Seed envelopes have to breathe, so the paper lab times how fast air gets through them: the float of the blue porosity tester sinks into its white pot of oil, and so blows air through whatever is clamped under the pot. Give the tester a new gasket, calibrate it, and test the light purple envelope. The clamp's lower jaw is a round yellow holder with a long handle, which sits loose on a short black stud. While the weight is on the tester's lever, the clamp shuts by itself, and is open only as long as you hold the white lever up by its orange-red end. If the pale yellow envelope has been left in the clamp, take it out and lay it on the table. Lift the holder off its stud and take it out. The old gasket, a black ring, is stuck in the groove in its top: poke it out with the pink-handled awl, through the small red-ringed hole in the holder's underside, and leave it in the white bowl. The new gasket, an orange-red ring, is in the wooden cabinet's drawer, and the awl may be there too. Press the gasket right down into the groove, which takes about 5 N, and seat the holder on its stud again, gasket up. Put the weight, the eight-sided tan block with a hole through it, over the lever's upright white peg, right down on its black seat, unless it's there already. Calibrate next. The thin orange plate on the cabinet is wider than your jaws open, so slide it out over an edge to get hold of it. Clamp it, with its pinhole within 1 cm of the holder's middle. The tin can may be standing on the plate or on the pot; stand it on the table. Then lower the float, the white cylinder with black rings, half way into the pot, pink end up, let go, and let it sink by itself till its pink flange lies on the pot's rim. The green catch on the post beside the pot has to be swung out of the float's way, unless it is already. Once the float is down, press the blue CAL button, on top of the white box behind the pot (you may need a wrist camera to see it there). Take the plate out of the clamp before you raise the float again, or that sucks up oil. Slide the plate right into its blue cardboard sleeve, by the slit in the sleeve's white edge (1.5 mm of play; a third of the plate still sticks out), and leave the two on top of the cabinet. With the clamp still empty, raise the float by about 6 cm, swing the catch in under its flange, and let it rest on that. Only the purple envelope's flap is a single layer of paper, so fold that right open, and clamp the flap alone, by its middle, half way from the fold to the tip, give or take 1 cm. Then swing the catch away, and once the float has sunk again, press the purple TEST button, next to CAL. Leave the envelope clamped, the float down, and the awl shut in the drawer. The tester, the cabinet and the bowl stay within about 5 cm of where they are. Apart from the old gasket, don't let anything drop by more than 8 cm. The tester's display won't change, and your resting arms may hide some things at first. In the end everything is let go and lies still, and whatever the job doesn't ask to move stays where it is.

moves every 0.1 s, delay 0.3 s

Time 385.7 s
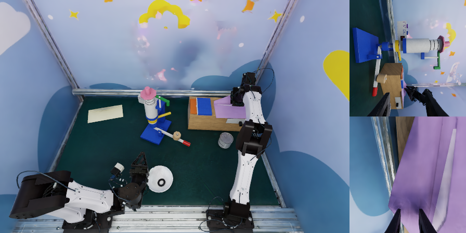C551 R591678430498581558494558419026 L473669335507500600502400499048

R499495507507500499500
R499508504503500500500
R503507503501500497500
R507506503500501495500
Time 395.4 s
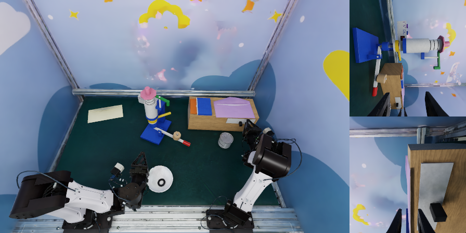C551 R606683394502506600496600494021 L473669335507500600502400499048

R502499515500500499500
R503491511504500498500
R503485507506500496500
R503486505506501496500
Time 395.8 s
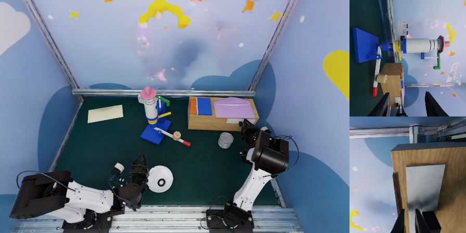C551 R605687399503510599494599490015 L473669335507500600502400499048

R503486505506501496500
R503486505506501496484
R503486505506501497484
R503483504506501496495
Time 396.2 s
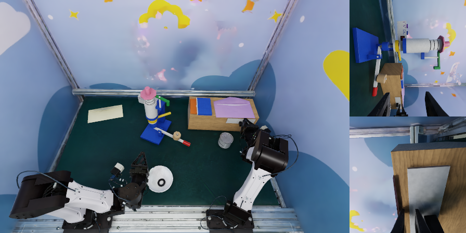C551 R605687400502510599494599490015 L473669335507500600502400499048

R500500500500500500500
R500500500
hold
hold
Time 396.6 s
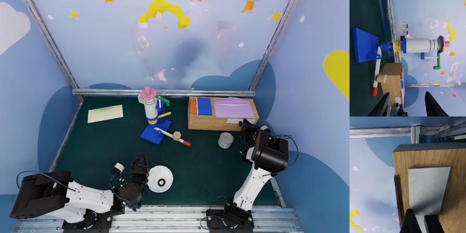C551 R605687400503509600494599491000 L473669335507500600502400499048

R500500497501500499516
R501501495501500499516
R501501492502500499512
R502499491503500498500
R502497491504500497500
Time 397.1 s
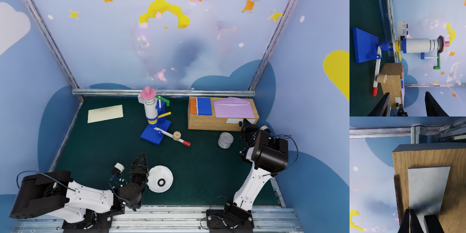C551 R605687400503509600494599491009 L473669335507500600502400499048

R503496491505500497500
R504493490505500497500
R504491489505500497500
R502485490505499497500
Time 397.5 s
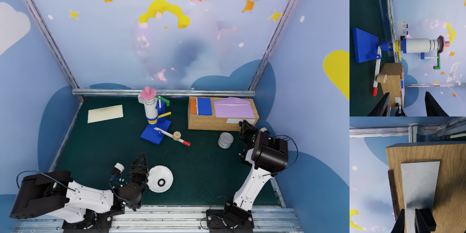C551 R604689398503510600494599491015 L473669335507500600502400499049

R501480491504499497500
R501477497505498497505
R500476502505498497505
R501482503504498497500
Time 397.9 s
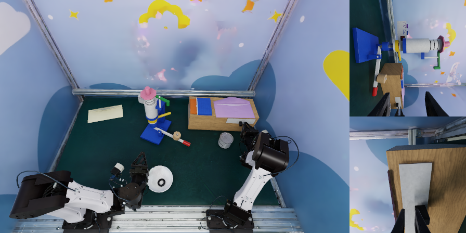C551 R605689395505509600494599491015 L473669335507500600502400499049

R502485506503499498500
R502484509504499497500
R502484510504499497500
R502486507503499497500
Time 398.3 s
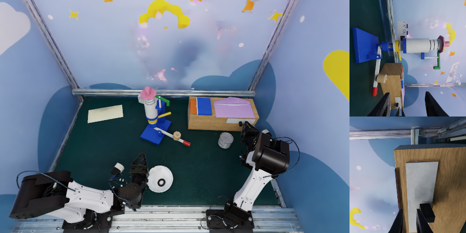C551 R605687394504508600495600492019 L473669335507500600502400499049

R500489505502499498500
R499491504502499498500
R499490503503499498500
R500488503503499498500
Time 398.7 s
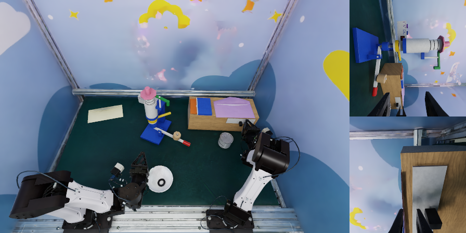C551 R606686396504506600495600494019 L473669335507500600502400499049

R501489503503499498500
R501489503503499498500
R500491502502499498500
R500493500
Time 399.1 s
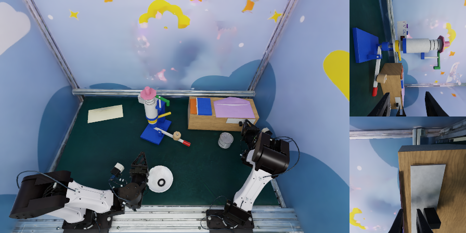C551 R606686396504507600495600493019 L473669335507500600502400499049

R500495499
R500496500
R500498500
hold
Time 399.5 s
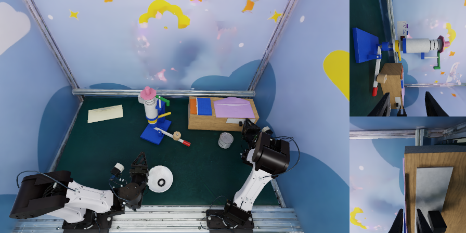C551 R606684397504505600496600495019 L473669335507500600502400499049

hold
R500499500
R500498501
R500497502
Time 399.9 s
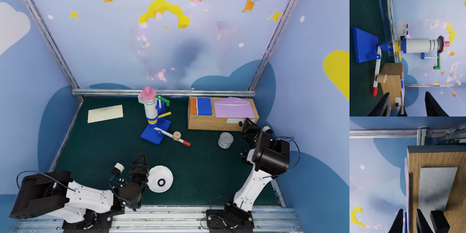C551 R606683397504505600497600495019 L473669335507500600502400499049

R500497503
R501499504
R500501505
R500502505
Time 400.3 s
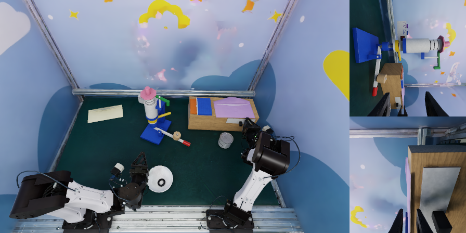C551 R606683397503505600497600495019 L473669335507500600502400499049

R499503505
R499505506
R499506506
R499507505
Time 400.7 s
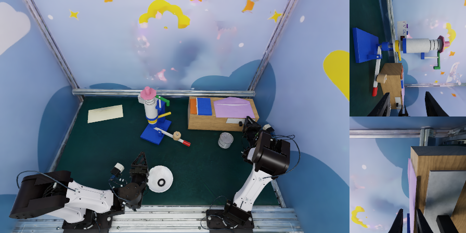C551 R607681398503504600498600496019 L473669335507500600502400499049

R500509503
R499510502
R500510502
R500510502
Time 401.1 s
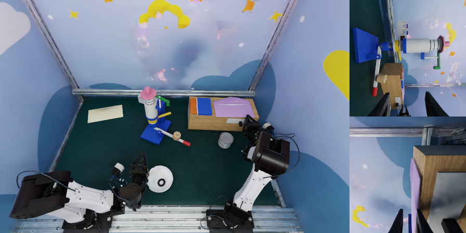C551 R606680400503503600498600497019 L473669335507500600502400499049

R500510502
R500509501
R501507500
R501503500
hold
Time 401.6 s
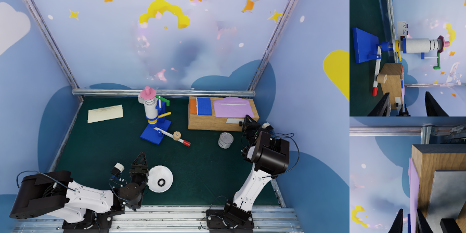C551 R606681400502504600498600496019 L473669335507500600502400499049

hold
hold
hold
hold
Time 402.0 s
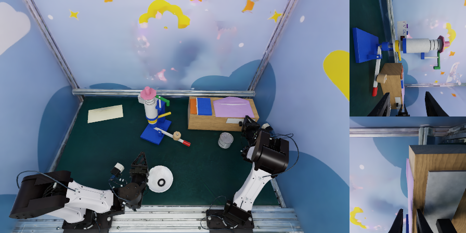C551 R606682400503505600497600495019 L473669335507500600502400499049

R498504489497498500500
R497508479493497500500
R497511475490497500506
R499505476490497500506
R500499482491498500509
R500501484490498500507
R501497490491498500513
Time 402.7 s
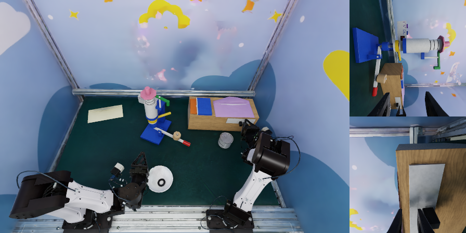C551 R606686396502512599496599488023 L473669335507500600502400499049

R504491496492499499509
R505491497491499499513
R507491497491500499509
R508495494490502499514
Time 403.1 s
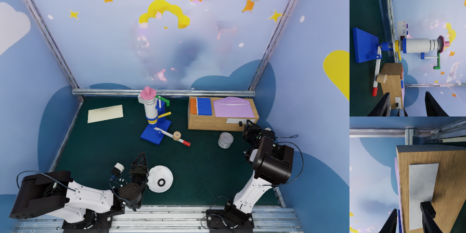C551 R606686393502519598497598481035 L473669335507500600502400499049

R509499492488503499510
R508500492488503499515
R507498492488502499510
R507496492489502499514
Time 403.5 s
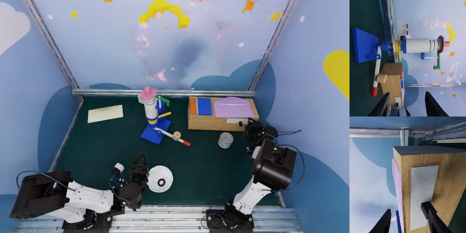C551 R607685393502529596497596471054 L473669335507500600502400499049

R506496491489501500510
R504494494489501499514
R501493497490501499510
R500500505489500500509
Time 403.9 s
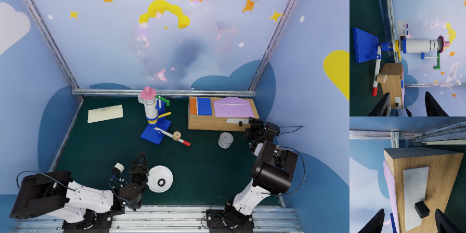C551 R608686392503541591497591459073 L473669335507500600502400499049

R500508512489500501505
R499506523491499501505
R500507528493499500500
R500504519495500500500
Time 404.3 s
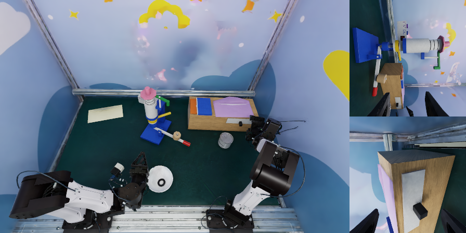C551 R610686393504549587496587451087 L473669335507500600502400499049

R502500515499500499500
R503500513501501499500
R502507509
R500510504
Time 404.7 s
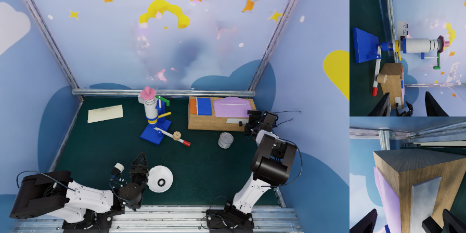C551 R609687402502554584497584446090 L473669335507500600502400499049

R500509500501500500500
R500509497
R499512497499500501500
R499513496
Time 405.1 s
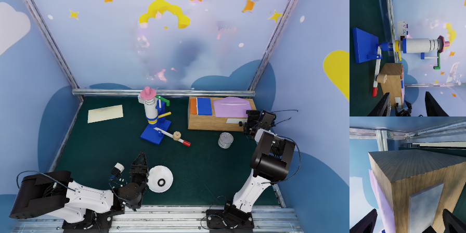C551 R609690404503555584498584445091 L473669335507500600502400499049

R499513496498500502500
R499512496
R499510497498501503500
R499509497497501503500
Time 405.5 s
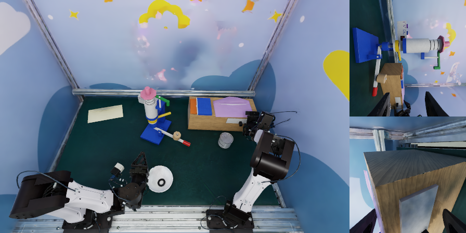C551 R609692404503555583498583445091 L473669335507500600502400499049

R499509496497501503500
R499509496497501503500
R499509496497501503500
R499509496497501503500
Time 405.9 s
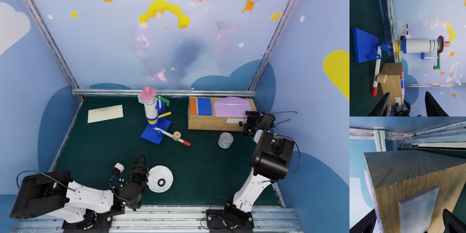C551 R610692405503554584498584446091 L473669335507500600502400499049

R499509496497501503500
R499509496497501503500
R499509496497501503500
R499508496497501503500
R499508496497500502500
R499508496497500502500
R500508496
R499508496
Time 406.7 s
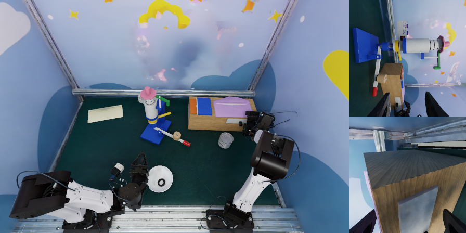C551 R610692405503554584497584446091 L473669335507500600502400499049

R498508497
R498507497
R498507497
R499506497
R498506498
R499506498
R499506498
R499505498
R499505498
R499505498
R499505498
R499505498
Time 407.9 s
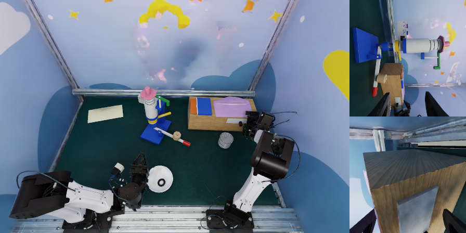C551 R609693405502554584496584446091 L473669335507500600502400499049

R500505498
R500505498
R500506495
R500507492
R499507488
R498507485
R498506482
R497506480497500500500
R498506480497501500500
R498506481496501500500
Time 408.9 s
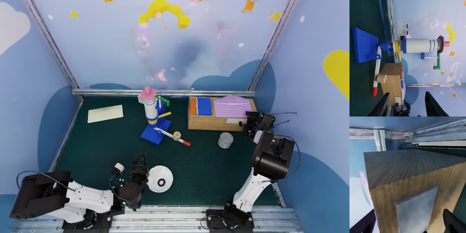C551 R609693404502553585497585447092 L473669335507500600502400499049

R499506481496501500500
R499505481496500500500
R500505483496500500500
R500505486496500500500
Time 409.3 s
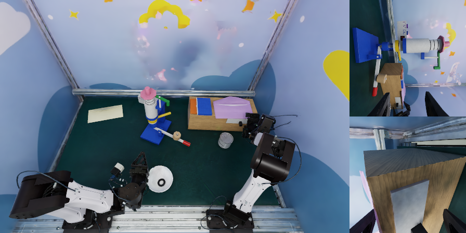C551 R609693402502553585497585447092 L473669335507500600502400499049

R500505488497501500500
R500505488497501500500
R500505488497501500500
R500505488496501500500
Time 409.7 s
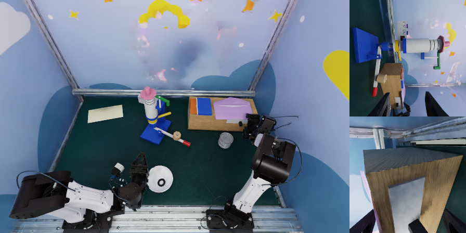C551 R609693400501553585497585447092 L473669335507500600502400499049

R500505488496501500500
R500505488496501500500
R500505490497501500500
R501505491497501500500
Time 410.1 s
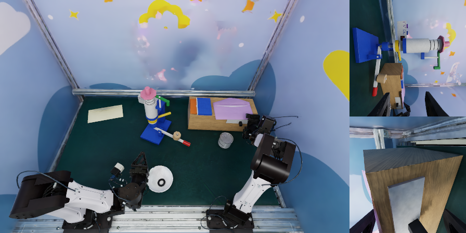C551 R609693400501553585497585447092 L473669335507500600502400499049

R501505491497501500500
R501505493497501500500
R501505494497501500500
R501505494
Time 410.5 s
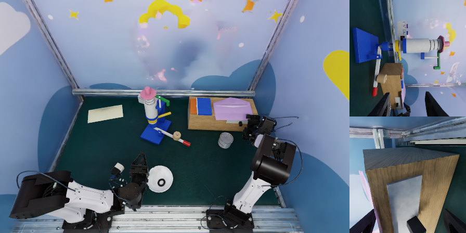C551 R608693399501553585497585447092 L473669335507500600502400499049

R501505495
R501505496
R501505496
R501505496
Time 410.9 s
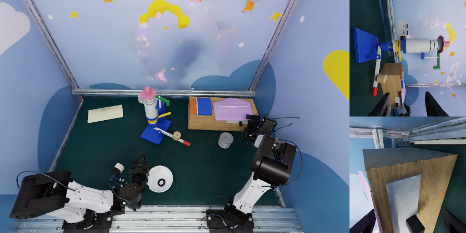C551 R608693398501554584497584446092 L473669335507500600502400499049

R501505496
R501505496
R501505496
R501505496
R501505496
R501505496
R501491501500503502500
R501477505502504504500
R501471504508503503500
R502466505515502501500
R503467506519502499493
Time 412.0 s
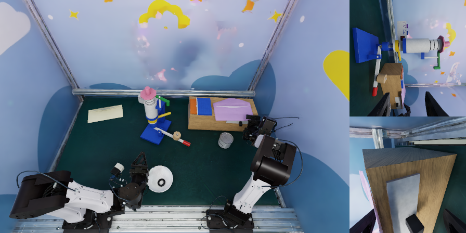C551 R608693398501554584497584446092 L473669335507500600502400499049

R504467508522501498493
R504471510522500498491
R504474510522500498495
R504473511522499498493
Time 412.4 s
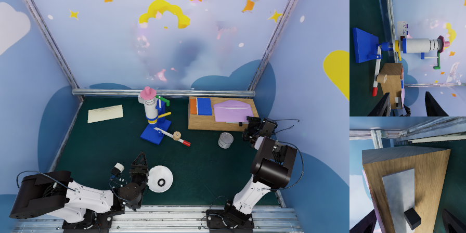C551 R608692395501552585492585448088 L473669335507500600502400499049

R504470512523499497495
R505453518528498494493
R504447520530498493500
R504445519531498492494
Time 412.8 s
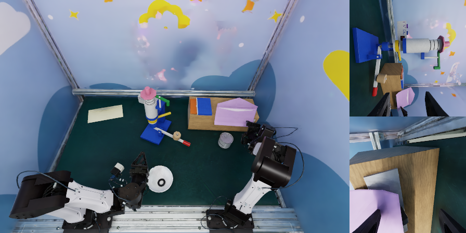C551 R607697392501548587487587452079 L473669335507500600502400499049

R504442518532498491500
R503439518533497491494
R503434519535497490500
R504429520533496488494
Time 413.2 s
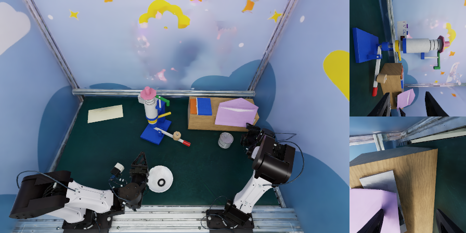C551 R608699391502541591484590459071 L473669335507500600502400499049

R504427519531496488500
R503428519529496487500
R503433517528497487500
R503438515528497487500
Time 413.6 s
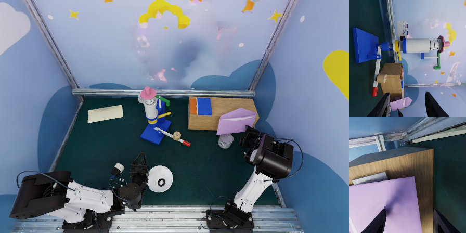C551 R608701391502535594482592466064 L473669335507500600502400499049

R502441517527497487477
R502440521526497487477
R501437523526497487487
R501434526527497486500
